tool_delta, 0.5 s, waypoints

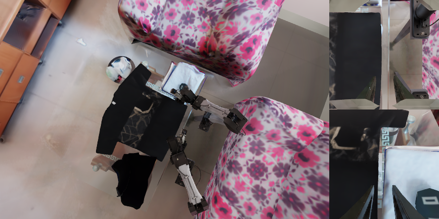R 83 1101 188, -59 76 28, 44 1 90, 39. L 99 1024 -125, 17 91 37, 92 -1 -40, 39. Camera 1174, 0 100 8, 100 0 0

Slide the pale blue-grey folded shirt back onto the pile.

R512505485497500502501 L500500500500500500501
